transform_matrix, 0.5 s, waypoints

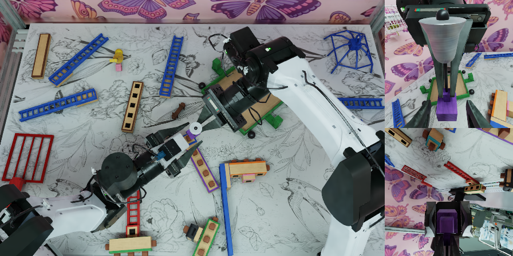R 286 -7 214, -33 72 -61, -77 -58 -27, 7. L 283 6 186, 62 -79 -2, -76 -59 -29, 46. Camera 3 2 866, 40 0 -92, 0 -100 0
right matrix: 0.551 -0.765 -0.334 0.286 -0.374 -0.584 0.721 -0.007 -0.746 -0.272 -0.607 0.214; gripper: 0.007
left matrix: -0.220 -0.756 0.617 0.283 -0.191 -0.587 -0.787 0.006 0.957 -0.291 -0.015 0.186; gripper: 0.046

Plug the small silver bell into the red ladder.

right matrix: 0.550 -0.765 -0.335 0.286 -0.376 -0.584 0.719 -0.007 -0.746 -0.270 -0.609 0.214; gripper: 0.000
left matrix: -0.221 -0.760 0.611 0.284 -0.181 -0.584 -0.792 0.006 0.958 -0.286 -0.008 0.187; gripper: 0.000
